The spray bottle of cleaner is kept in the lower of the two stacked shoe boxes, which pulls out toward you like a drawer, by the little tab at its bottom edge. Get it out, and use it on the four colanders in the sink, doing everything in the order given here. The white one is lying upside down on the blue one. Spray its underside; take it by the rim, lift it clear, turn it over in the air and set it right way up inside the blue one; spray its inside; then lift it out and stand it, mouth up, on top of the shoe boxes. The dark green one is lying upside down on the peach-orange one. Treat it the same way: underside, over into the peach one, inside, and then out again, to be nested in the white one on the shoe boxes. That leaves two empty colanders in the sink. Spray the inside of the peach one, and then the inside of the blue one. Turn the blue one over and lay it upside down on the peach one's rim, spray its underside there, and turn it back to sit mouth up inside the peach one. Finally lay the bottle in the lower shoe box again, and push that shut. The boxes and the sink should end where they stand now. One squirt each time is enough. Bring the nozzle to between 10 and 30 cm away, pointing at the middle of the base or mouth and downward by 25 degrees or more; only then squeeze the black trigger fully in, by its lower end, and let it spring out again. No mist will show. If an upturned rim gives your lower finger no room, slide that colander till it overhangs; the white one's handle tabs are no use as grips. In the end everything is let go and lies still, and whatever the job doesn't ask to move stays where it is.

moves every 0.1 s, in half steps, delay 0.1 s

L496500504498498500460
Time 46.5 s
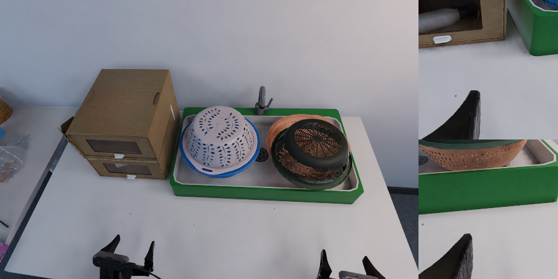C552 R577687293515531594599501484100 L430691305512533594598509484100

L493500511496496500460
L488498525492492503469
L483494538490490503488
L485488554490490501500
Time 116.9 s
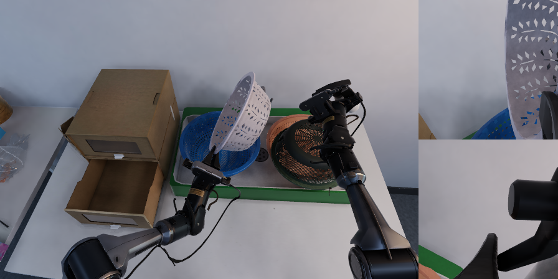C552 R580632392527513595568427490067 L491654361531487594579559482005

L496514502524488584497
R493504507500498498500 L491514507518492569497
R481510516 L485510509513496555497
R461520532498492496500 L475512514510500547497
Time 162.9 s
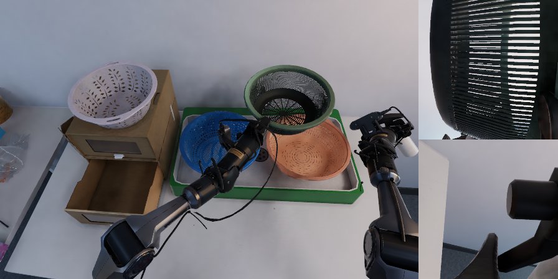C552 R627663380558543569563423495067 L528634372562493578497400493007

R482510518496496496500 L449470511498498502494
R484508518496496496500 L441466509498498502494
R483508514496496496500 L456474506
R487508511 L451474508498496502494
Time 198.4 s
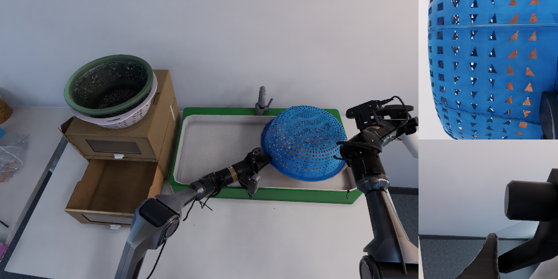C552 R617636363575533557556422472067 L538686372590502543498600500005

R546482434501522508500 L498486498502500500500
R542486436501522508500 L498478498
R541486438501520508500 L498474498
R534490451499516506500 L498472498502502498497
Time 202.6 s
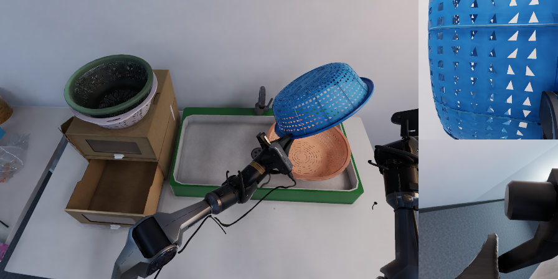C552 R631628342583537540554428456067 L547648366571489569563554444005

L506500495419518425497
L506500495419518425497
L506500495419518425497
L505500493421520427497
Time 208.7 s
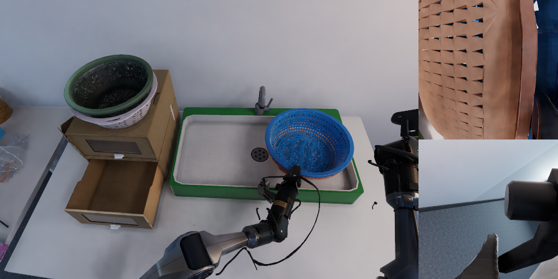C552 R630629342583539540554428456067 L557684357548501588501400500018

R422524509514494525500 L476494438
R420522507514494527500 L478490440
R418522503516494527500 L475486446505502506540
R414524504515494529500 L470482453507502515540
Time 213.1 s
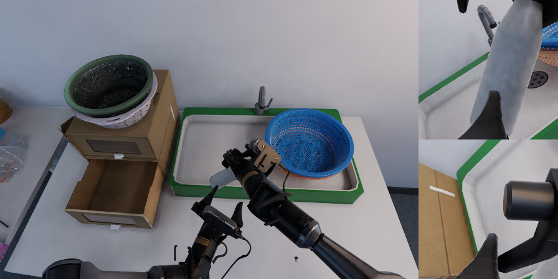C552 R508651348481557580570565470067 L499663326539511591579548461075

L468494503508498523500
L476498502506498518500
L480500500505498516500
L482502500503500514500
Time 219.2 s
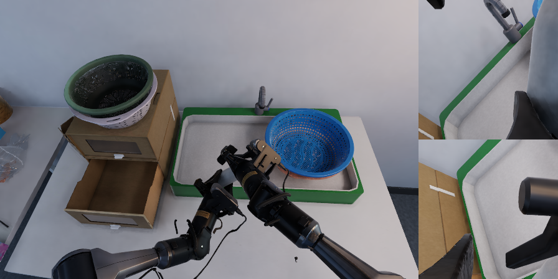C552 R508651347481557580570565470099 L498666344536513592566566464041

R512470455
R516462436
R517472446
R533480447497500494500 L490498503498498496500
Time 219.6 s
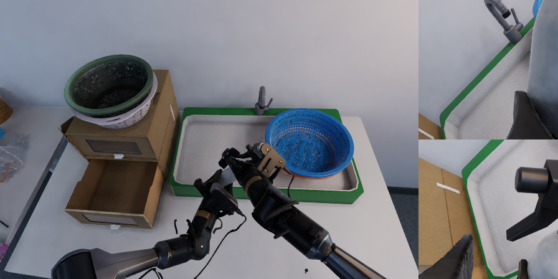C552 R509644339480556581569566471099 L497666344536513592566566464041

R547488444497496490500 L480500504495498492500
R545494448497496488500 L478502504495498490500
R554508457499494484500 L466510505491496487500
R565524464500492480500 L456514506489496485500
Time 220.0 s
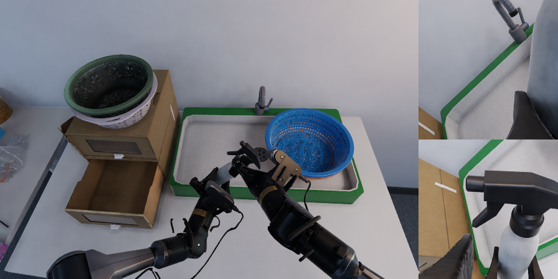C552 R517640332481556581573563473099 L494665345534513593571561465041

R577534465500488476500 L446514507486496483500
R554524477501492484500 L462510503489498489500
R550524479501490486500 L460512504489498487500
R556530479503490484500 L454512504486498483500
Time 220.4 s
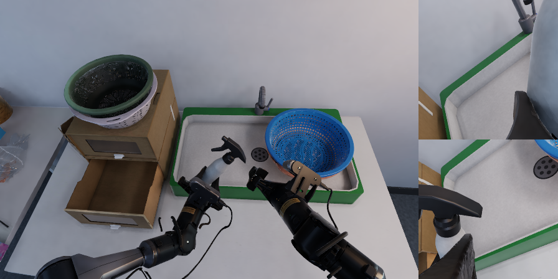C552 R527644327484558580581555477099 L486666347532516593578551464041

R570538476502488478500 L442516505484496479500
R549528484503492484500 L458514502489498485500
R549528482503492484500 L460514500489498485500
R554534477505492484500 L454514500486496483500
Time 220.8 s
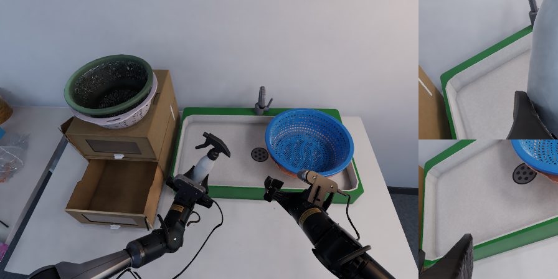C552 R538648323486558580587546482099 L478666348531518593585539464041

R568540472506490477500 L444514501484494479500
R546530480505492484500 L460514500487496487500
R546532478505492484500 L460514498487496487500
R550536473506492481500 L455514496487494485500
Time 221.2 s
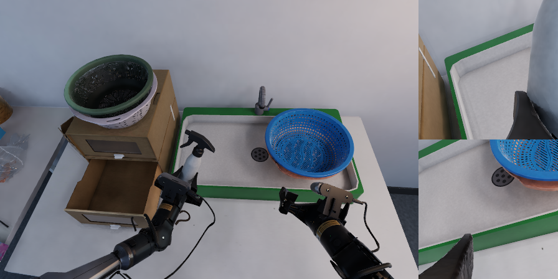C552 R547653319489557581592537486099 L470667348529521593590527466041

R561544468508492477500 L445516497484492481500
R542534478505494484500 L461516495487496487500
R540534476506494481500 L461516495487494485500
R545540470508494479500 L455516494484492483500
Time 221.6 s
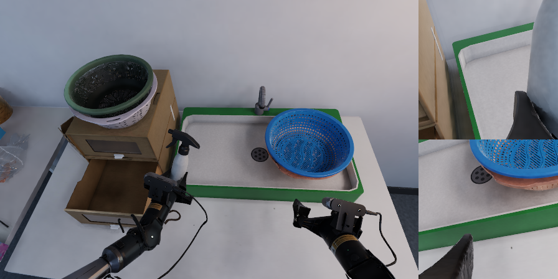C552 R556659314493556583596526490099 L462667348527524593594514469041

R555548463510494473500 L447516493482490482500
R555552461511496471500 L445514491482490478500
R551554459511496469500 L449512489482490476500
R543546466512498473500 L457512490484492477500
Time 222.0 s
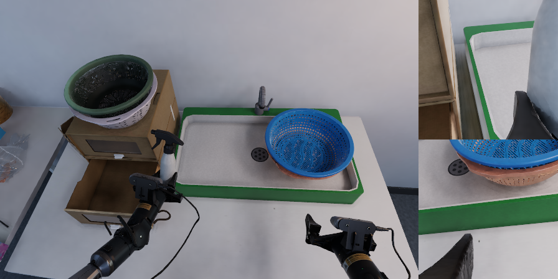C552 R566667307500551586599511494099 L452668348524529593597498476041

R539542468512498473500 L451514486480488476500
R535542469512500475500 L438518485476482476500
R528534475510500479500 L432520482474476474500
R521526484507500485500 L430520484472474474500
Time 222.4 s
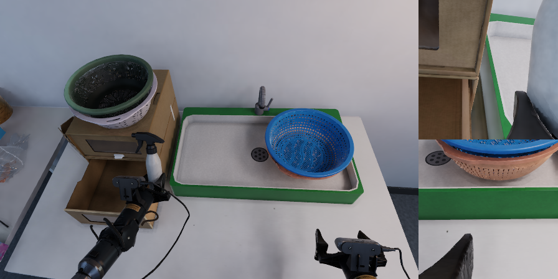C552 R572674301507546588600497494099 L443669345519536591597480488041

R511512493505500491500 L438514485473474472500
R504504500 L445508487473472470500
R502500502 L453506490473472468500
L459506494473472468500
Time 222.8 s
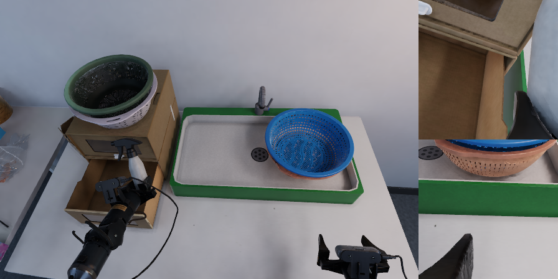C552 R573675301508544589600493494099 L433670343511547588593464507041

L457508496474470474500
L451510496474468480500
L454512500472466482500
L456516502470466481500
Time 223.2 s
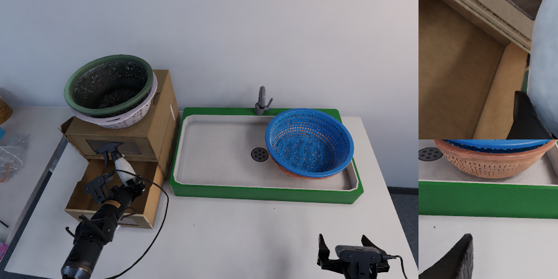C552 R574675301509544590600493494099 L426670342503557582583453529041

L462518505470466481500
L466520507470466481500
L469522509470464483500
L469522511470464483500
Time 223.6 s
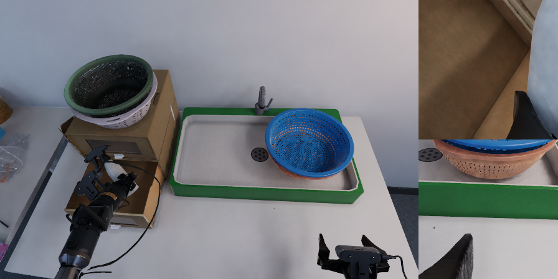C552 R574675301509544590600493494099 L421671343495568573569449552041

L473524510470464485500
L477524512470464485500
L481524512471462487500
L483526512471462487500
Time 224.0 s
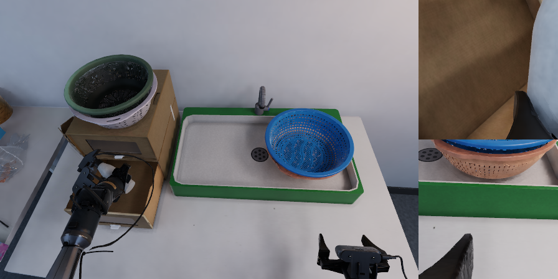C552 R574675301509544590600493494099 L416673345488579561550452572041

L487528509469464487500
L489530509469464487500
L493534509469464489500
L493536507469464491500
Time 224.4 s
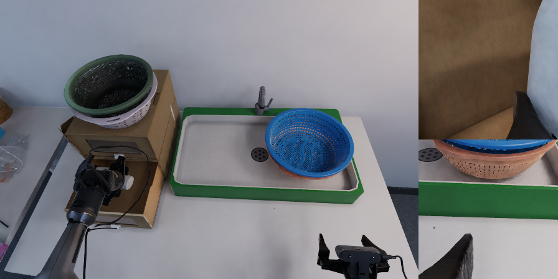C552 R574675301509544590600493494099 L415675348484588546527460587041

L495544507467464491500
L496550504463464493500
L498570500462474497500
L500588496460482500500
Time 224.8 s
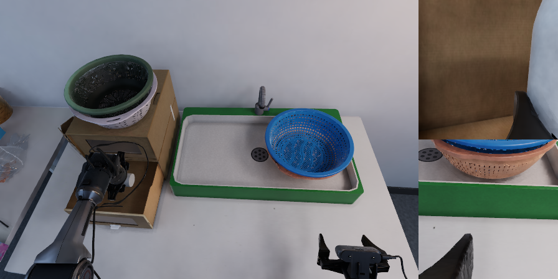C552 R574675301509544590600493494099 L414682350482594527506473596041

L499574494468492501500
L499576494470498503500
L499580494470502505500
L501580492470502505500
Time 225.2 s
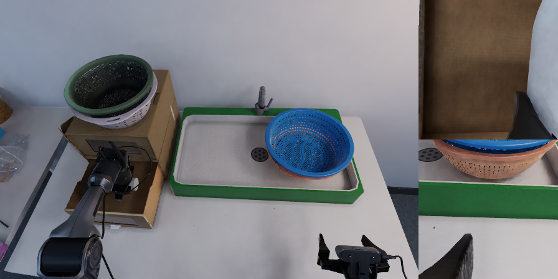C552 R574675301509544590600493494099 L414693350481597513502487599041

L501582492476504504500
L501574494482504504500
L499568494488504503500
L499560494490504503500
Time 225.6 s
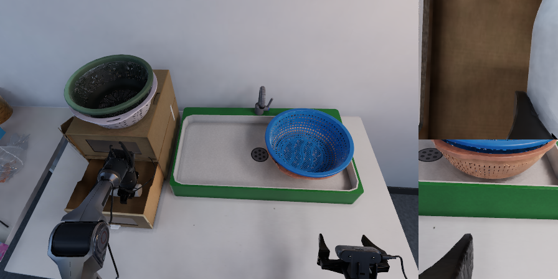C552 R574675301509544590600493494099 L414704349480598503501497600041

L499554494492504503500
L499546494494504503500
L501542494494504503500
L501538492494504503500
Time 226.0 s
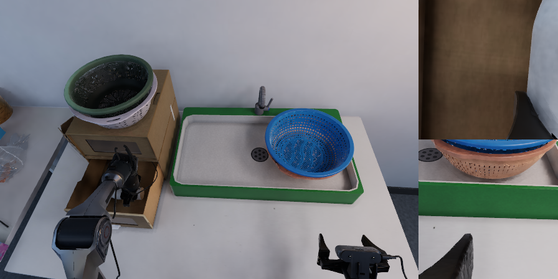C552 R574675301509544590600493494099 L414710350480598503501497600041

L501534492494504503500
L501532492494504503500
L501534492494506503500
L501532492494506503500
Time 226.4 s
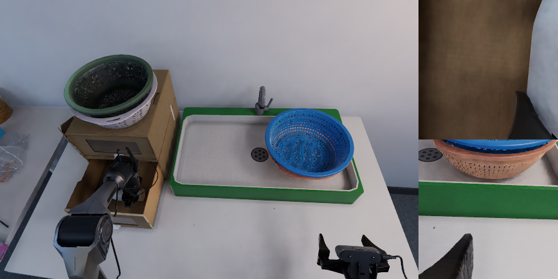C552 R574675301509544590600493494099 L414713350480598503501497600041

L501528490494506503500
L501522490494504503500
L501518490494504503500
L501516490494504503500
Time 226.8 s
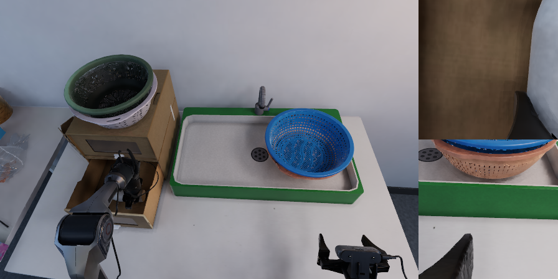C552 R574675301509544590600493494099 L414714350480598503501497600041

L501516490492504503500
L501516490492506503500
L501512492494504501500
L501508494
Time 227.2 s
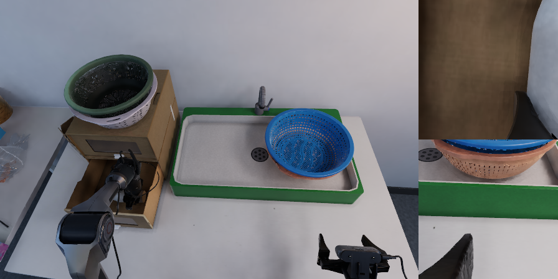C552 R574675301509544590600493494099 L414716349479598502502499600041

L500504498
hold
hold
hold
